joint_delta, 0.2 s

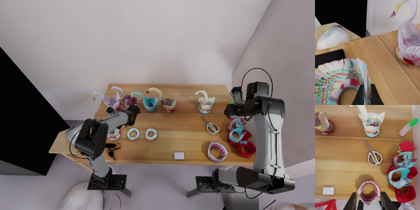R joints -12 78 101 -83 -7 -12, 283 -347 332, 51 2 -86, 4 -100 0, 36. L joints -20 102 63 -44 -58 -83, 355 331 123, 37 77 -52, 91 -41 3, 12. Camera -120 24 881, 63 1 -78, 2 -100 1

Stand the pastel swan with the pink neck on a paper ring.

R500500500500500500501 L501505488521502503498
